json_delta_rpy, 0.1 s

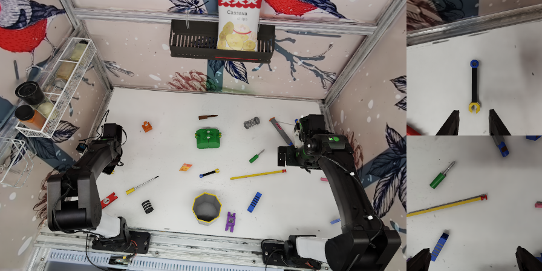R 285 -288 194, 26 0 -96, 0 -100 0, 89. L 268 430 74, 10 49 -86, 98 -19 0, 30. Camera -92 14 935, 53 3 -85, 8 -100 1

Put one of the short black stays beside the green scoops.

{"left": {"position": {"x": -0.7, "y": 1.9, "z": -5.9}, "rotation": {"roll": -0.1, "pitch": 0.4, "yaw": 0.1}, "grip": 0.34}}
